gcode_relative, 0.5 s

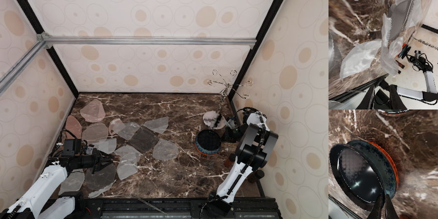R 332 -409 66, 7 48 -87, -6 -87 -48, 4. L 198 181 112, 31 -77 -56, 55 -34 77, 25. Camera -114 -64 893, 63 -2 -78, 0 -100 2

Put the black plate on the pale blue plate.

T1 G91 G1 X0.3 Y-0.3 Z-0.9 A0.1 B0.1 C0.0 S0.0
T2 G91 G1 X0.0 Y0.0 Z0.0 A0.0 B0.0 C0.0 S25.7
